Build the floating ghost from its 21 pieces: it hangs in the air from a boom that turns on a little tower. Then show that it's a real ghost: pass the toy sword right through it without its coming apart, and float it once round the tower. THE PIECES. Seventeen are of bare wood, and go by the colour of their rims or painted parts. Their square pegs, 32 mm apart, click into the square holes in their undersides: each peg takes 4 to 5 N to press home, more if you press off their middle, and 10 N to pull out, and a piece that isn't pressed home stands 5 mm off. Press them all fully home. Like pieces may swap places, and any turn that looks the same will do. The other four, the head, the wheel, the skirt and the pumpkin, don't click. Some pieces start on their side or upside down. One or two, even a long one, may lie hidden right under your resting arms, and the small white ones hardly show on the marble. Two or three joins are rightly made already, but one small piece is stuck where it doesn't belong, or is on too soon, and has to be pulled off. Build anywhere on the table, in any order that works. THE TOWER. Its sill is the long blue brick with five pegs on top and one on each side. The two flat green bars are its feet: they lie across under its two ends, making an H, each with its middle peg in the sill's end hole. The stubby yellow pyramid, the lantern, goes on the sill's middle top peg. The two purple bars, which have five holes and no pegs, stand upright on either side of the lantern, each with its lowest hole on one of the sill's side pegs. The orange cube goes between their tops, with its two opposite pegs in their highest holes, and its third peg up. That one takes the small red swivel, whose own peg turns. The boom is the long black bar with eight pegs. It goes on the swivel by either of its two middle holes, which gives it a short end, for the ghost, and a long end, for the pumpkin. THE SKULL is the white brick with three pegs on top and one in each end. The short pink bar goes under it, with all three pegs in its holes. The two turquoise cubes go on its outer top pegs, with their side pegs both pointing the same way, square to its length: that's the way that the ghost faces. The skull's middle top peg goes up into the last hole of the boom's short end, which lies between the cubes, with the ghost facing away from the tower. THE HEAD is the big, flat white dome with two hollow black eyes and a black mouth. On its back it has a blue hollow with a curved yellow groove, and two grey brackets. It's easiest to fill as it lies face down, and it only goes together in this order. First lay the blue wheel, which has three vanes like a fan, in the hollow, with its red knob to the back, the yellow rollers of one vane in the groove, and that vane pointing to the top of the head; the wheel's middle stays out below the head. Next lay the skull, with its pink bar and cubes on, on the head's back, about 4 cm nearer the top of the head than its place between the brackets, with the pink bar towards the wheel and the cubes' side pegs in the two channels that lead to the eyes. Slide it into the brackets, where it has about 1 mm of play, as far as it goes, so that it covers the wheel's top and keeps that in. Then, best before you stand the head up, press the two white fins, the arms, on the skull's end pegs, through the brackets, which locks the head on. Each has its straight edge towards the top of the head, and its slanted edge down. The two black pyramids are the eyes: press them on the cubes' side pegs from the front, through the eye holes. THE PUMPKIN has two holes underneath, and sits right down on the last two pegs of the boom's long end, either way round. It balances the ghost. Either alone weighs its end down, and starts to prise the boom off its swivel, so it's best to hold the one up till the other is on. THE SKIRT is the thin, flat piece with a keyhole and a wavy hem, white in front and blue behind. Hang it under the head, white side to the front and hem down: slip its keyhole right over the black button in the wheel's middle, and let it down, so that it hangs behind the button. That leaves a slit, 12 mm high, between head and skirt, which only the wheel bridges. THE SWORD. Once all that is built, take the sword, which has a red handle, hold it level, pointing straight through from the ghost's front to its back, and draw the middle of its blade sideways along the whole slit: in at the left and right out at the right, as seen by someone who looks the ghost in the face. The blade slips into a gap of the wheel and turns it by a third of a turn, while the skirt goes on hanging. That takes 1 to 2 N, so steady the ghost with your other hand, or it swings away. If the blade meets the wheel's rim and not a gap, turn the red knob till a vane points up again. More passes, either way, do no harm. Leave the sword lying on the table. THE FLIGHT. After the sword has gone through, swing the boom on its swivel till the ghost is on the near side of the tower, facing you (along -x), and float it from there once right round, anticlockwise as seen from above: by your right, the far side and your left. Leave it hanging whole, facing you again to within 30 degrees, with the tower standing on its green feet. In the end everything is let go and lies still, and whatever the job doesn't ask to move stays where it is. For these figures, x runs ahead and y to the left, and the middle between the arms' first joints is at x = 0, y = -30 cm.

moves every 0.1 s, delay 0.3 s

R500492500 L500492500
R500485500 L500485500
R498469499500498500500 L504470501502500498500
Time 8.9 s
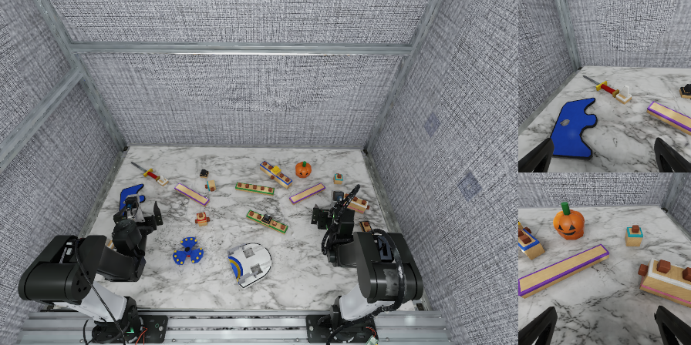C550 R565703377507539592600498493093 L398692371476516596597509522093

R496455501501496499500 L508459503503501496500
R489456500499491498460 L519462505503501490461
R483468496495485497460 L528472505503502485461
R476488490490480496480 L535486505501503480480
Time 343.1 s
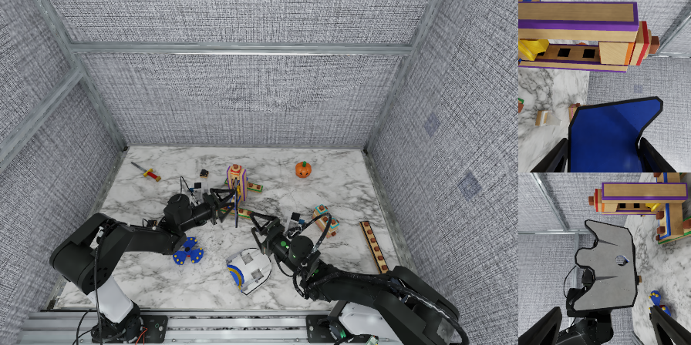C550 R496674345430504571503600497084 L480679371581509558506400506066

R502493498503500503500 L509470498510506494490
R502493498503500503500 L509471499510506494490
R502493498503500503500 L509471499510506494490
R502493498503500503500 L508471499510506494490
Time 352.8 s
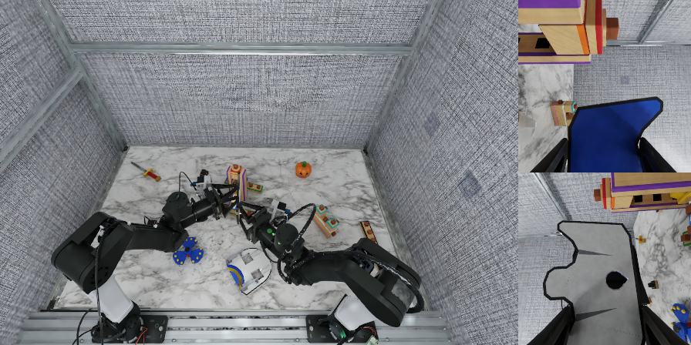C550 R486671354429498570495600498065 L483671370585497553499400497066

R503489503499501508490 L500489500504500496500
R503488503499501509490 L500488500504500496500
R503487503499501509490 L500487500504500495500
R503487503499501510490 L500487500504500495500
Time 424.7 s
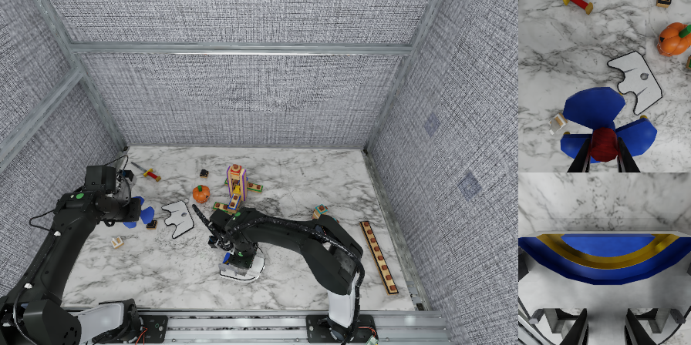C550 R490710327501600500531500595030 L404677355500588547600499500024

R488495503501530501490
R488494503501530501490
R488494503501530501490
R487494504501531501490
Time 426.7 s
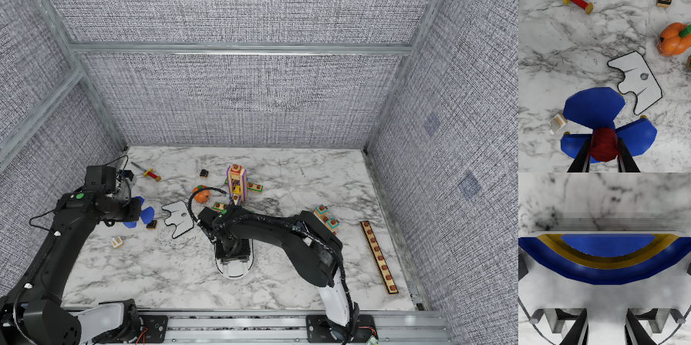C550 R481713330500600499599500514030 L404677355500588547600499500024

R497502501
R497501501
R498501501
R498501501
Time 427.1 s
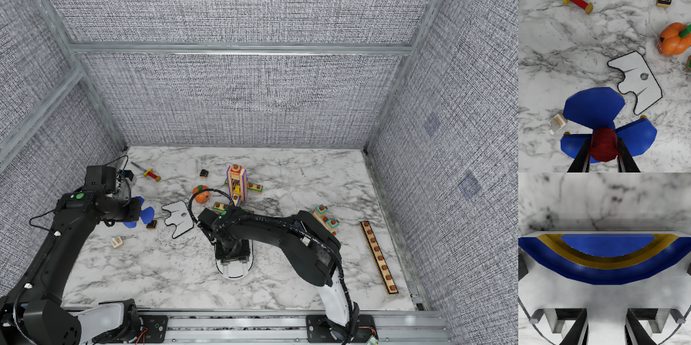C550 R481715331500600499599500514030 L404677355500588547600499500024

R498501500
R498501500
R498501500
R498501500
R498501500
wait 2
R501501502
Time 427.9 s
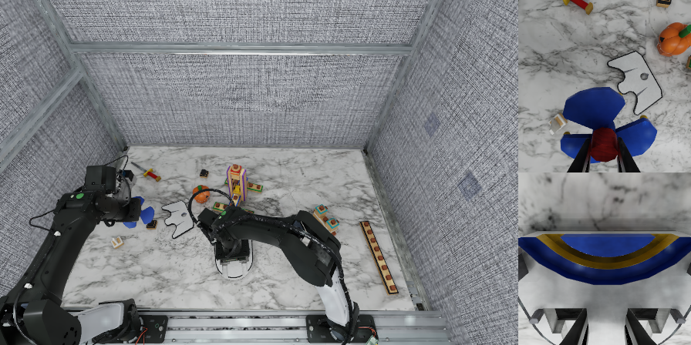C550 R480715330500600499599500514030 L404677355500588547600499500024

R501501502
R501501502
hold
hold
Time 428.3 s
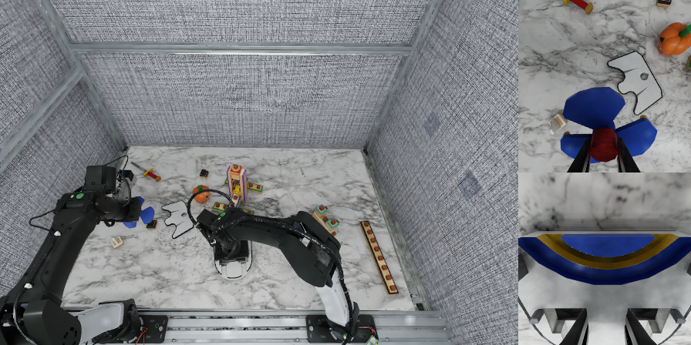C550 R480715330500600500599500513030 L404677355500588547600499500024

hold
hold
R501500501500500500515
R501500500500500500515
R500500500500500500514
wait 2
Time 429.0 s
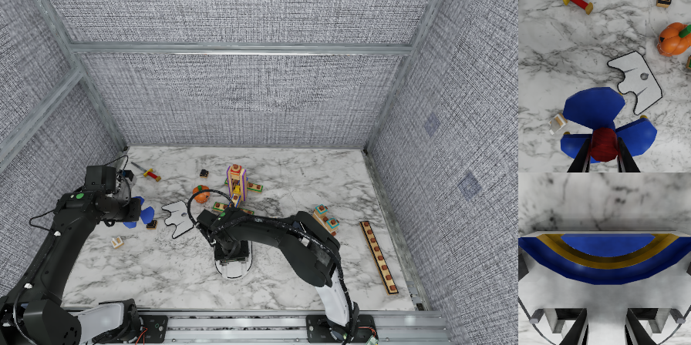C550 R480715331500600500599500513037 L404677355500588547600499500024

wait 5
R501492500
R501485500
R503469500
R506453500
R520439500501501501509
R535431499501501501509
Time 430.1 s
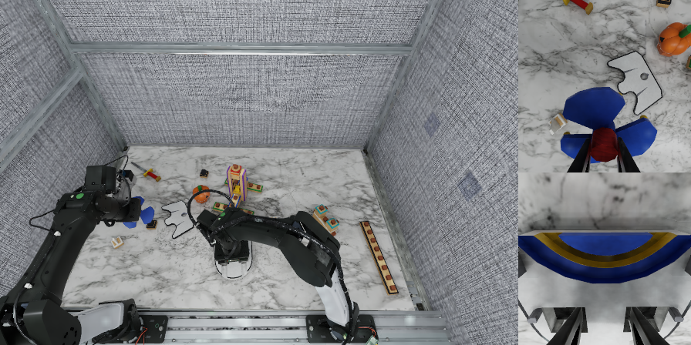C550 R480715330501600500599499513044 L404677355500588547600499500024

R553433497501500499505
R564439497500500498500
R563455494499499496500
R559469491498498495500
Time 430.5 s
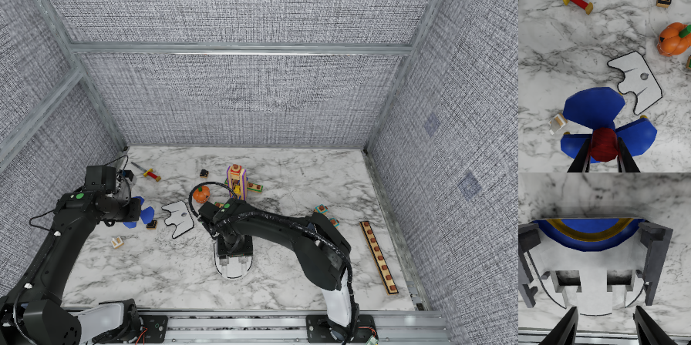C550 R485701330501600500599499512053 L404677355500588547600499500024

R553477490497497495500
R539482492498496496500
R539482494499496497500
R541482496500496499500
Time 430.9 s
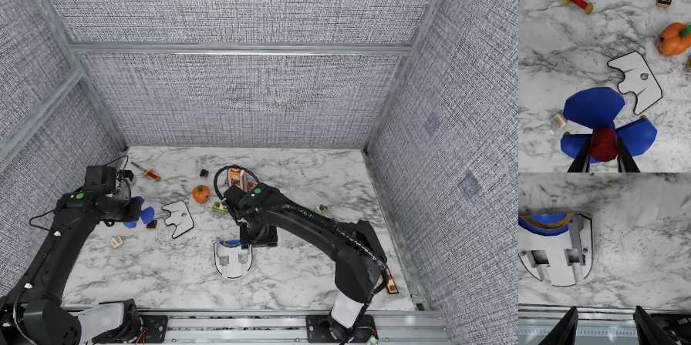C550 R502687330502600501600497509053 L404677355500588547600499500024

R548482496
R540483497
R538485498501497499500
R539489500501496499500
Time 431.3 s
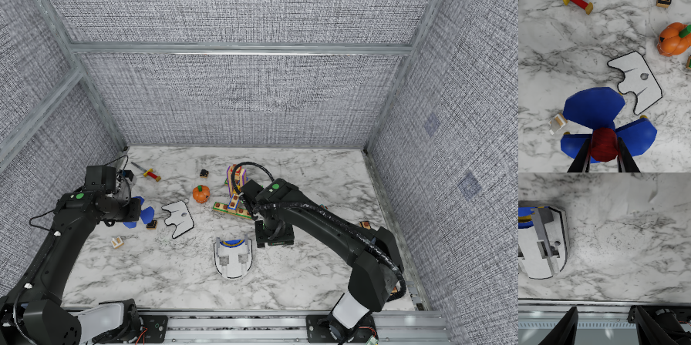C550 R514683330505600499599495509053 L404677355500588547600499500024

R546490501502496500500
R538491500502496500500
R537492499502495500500
R538495498501495499500
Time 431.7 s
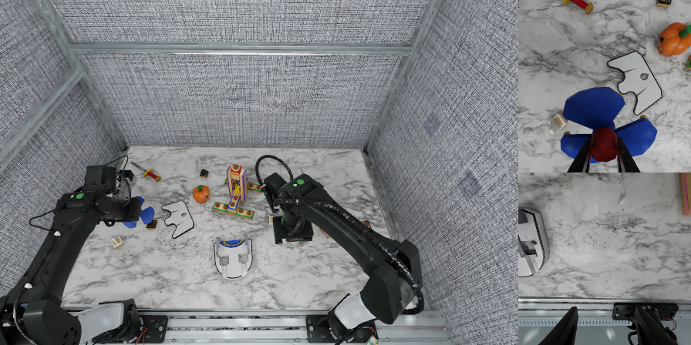C550 R526680332505600500600495508053 L404677355500588547600499500024

R544497499500496499500
R535496498500495499500
R534498495499494499500
R536501493498494498500
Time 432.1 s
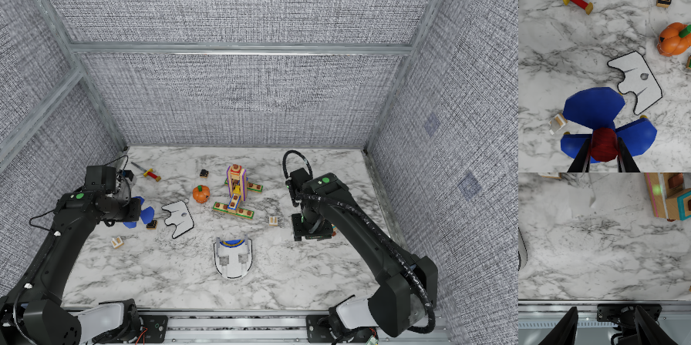C550 R539679333505600502600495507053 L404677355500588547600499500024

R543503491497495498500
R533500492498495498500
R532501489497493499500
R533504487495493499500
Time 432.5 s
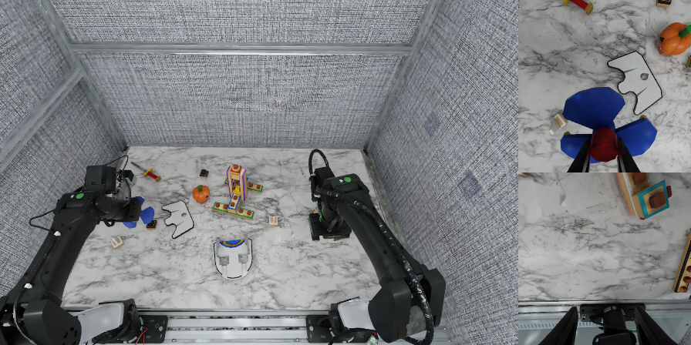C550 R552680333507600500600493506053 L404677355500588547600499500024

R540507483494495500500
R530504486495495500500
R529506486495494501500
R530508486494493501500
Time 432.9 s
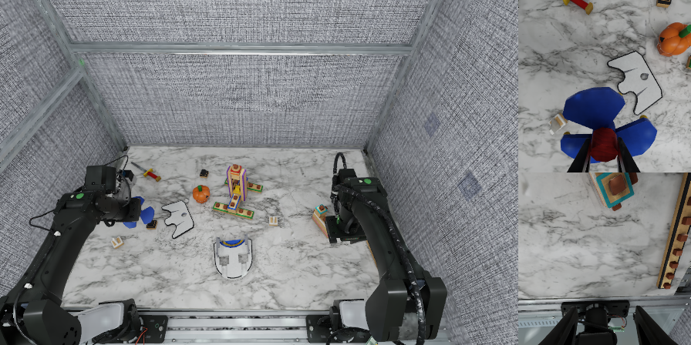C550 R564682331509600496599492506053 L404677355500588547600499500024

R536513483492495502500
R528510488494494502500
R527513493496493502500
R530516496497493502500
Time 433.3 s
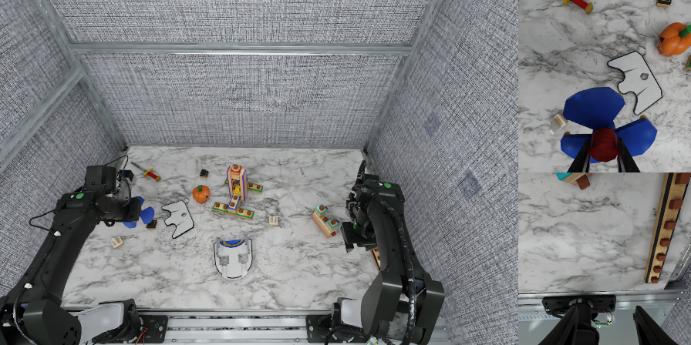C550 R575684327508599489600492506053 L404677355500588547600499500024

R535520496497495503500
R528516497497495502500
R527517499499494502500
R526518500499494502500
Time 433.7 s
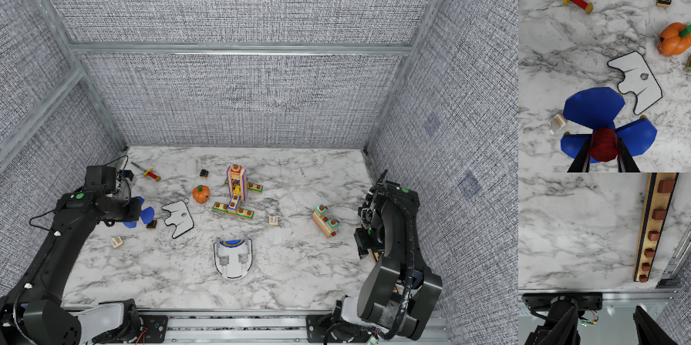C550 R585689324506598483600495507053 L404677355500588547600499500024

R526520499499496503500
R520516499499496502500
R515513500500496501500
R512511500501496501500
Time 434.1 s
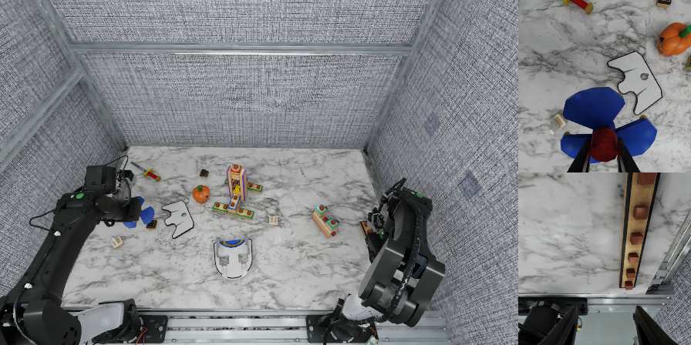C550 R595695323505598480600497508053 L404677355500588547600499500024

R511511499500497502500
R509511498500498502500
R507509498
R505506498
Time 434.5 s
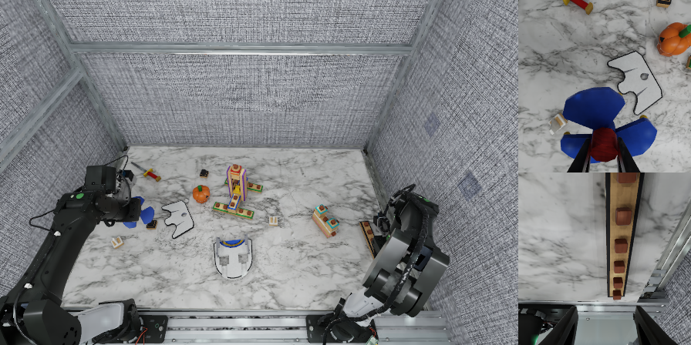C550 R600700323504598480600498509053 L404677355500588547600499500024

R504506498
R504506498
R504508497499498502500
R503506497
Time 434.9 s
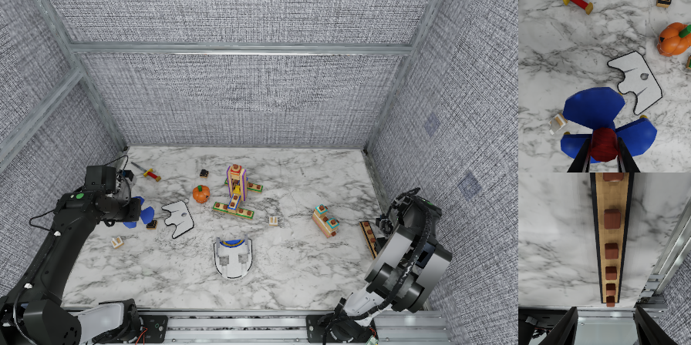C550 R603703323504598480600498509053 L404677355500588547600499500024

R501504497
R499501497
R498500497
R498500496
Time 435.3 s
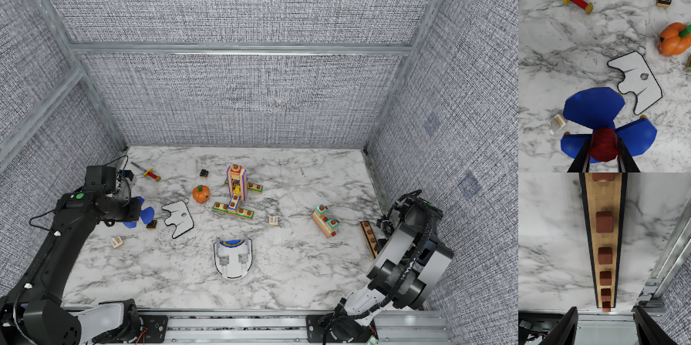C550 R604705323504598480599498510053 L404677355500588547600499500024

R498500496
R498500496
R498500497
R498500497
R498500497
R498500497
R498500497
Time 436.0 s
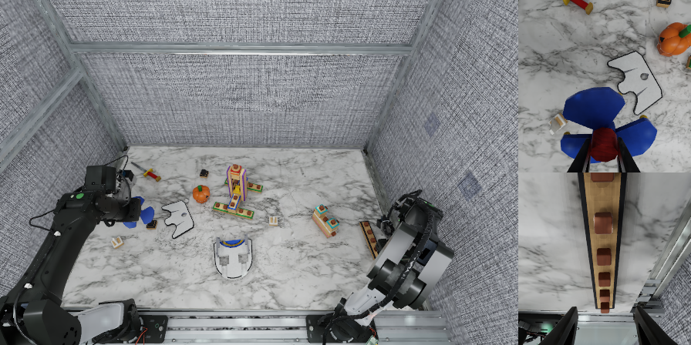C550 R605705323504598480599498511053 L404677355500588547600499500024

R497500497
R497500498
R498500498
R498499498
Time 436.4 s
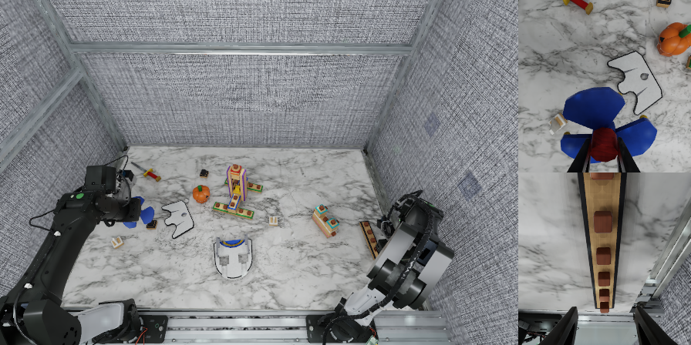C550 R605705323504598480599499511053 L404677355500588547600499500024

R498499498
R498499498
R498499499
R498499498
R498499498
R498499498
R498499499
R498499499
R499499499
hold
R499507498
R499515496
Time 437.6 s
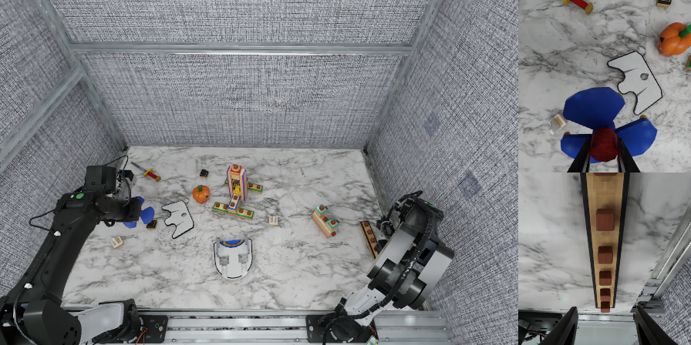C550 R605705323503598480599499511053 L404677355500588547600499500024

R500514497
R503514500
R506514503502500499500
R505515502
R504514502
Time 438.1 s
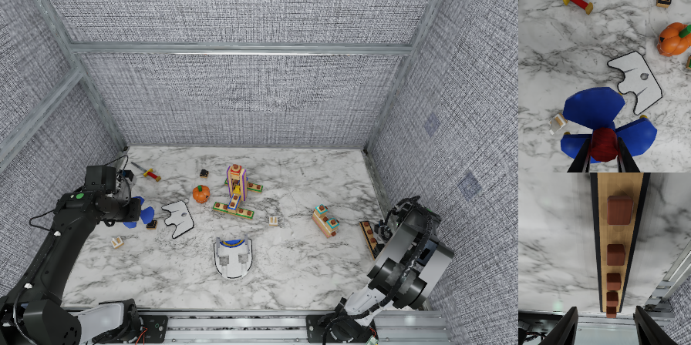C550 R603708320501597478599501511053 L404677355500588547600499500024

R504511504
R504509504
R504510504
R503510502
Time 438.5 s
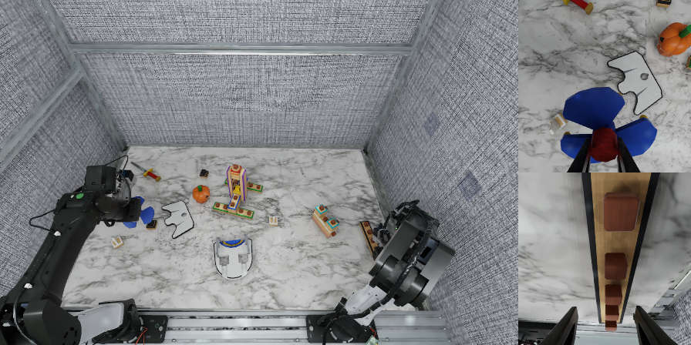C550 R604712319501597478599502511053 L404677355500588547600499500024

R503510502
R503507503
R504504504
R504502504
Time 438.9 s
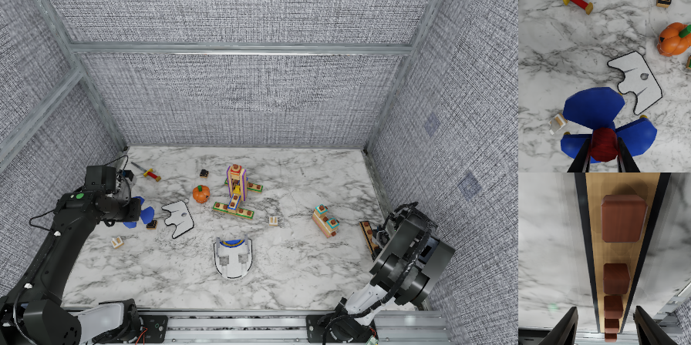C550 R604715319501598478599501511053 L404677355500588547600499500024

R503502503
R502502503
R502502503
R502502503
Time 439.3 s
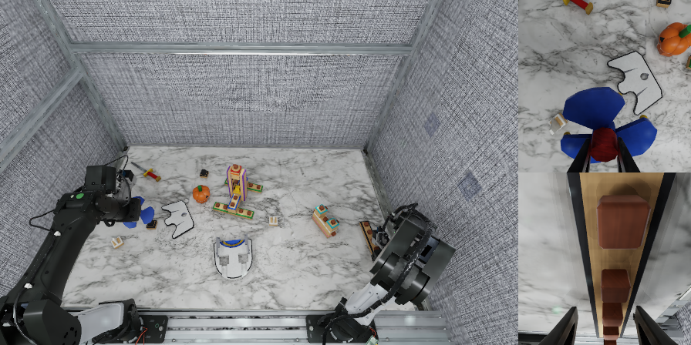C550 R604716319501598478599501511053 L404677355500588547600499500024

R502502503
R502501503
R502501503
R502501503
R502501503
R501501502
R501500502
R501500502
R501500502
R501500502
R501500502
R501500502
R501500502
hold
R500500501500500500460
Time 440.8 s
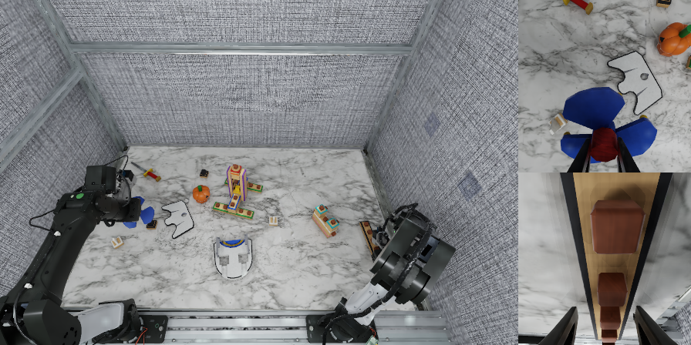C550 R604716319502598479599501511053 L404677355500588547600499500024

R500500501500500500460
R500500501500500500466
R500500501500500500470
R500500501500500500470
